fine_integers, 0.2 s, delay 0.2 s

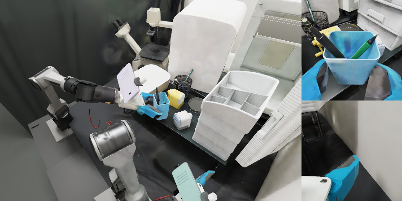R 207 -551 123, 83 -49 -27, -52 -86 -1, 107. L 282 -188 235, 74 -45 -50, -52 -85 0, 56. Camera -99 -497 789, 51 47 -72, 68 -73 0
20660,-55108,12334,21949,-6158,16657,10739,28188,-18818,23489,24135,-6825,13956,5557

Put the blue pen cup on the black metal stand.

20673,-55089,12321,21950,-6151,16657,10762,31467,-18988,20616,24845,-5901,14458,2762
